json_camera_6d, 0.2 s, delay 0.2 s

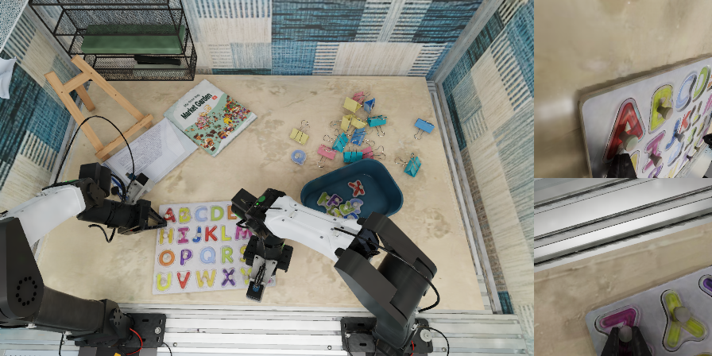R -6 233 737, -12 78 61, -96 -26 14, 8. L -274 117 794, 64 29 71, 76 -30 -57, 0. Camera 791, -1 -40 -92
{"right": {"position": [-0.006, 0.233, 0.737], "rotation": [-0.264, 0.564, -0.782, -0.957, -0.257, 0.138], "gripper": 0.008}, "left": {"position": [-0.274, 0.117, 0.794], "rotation": [-0.047, -0.911, 0.410, 0.763, -0.297, -0.574], "gripper": 0.000}}

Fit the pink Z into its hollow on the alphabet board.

{"right": {"position": [-0.005, 0.232, 0.735], "rotation": [-0.265, 0.561, -0.784, -0.957, -0.255, 0.141], "gripper": 0.028}, "left": {"position": [-0.280, 0.128, 0.803], "rotation": [-0.048, -0.899, 0.435, 0.797, -0.297, -0.526], "gripper": 0.000}}
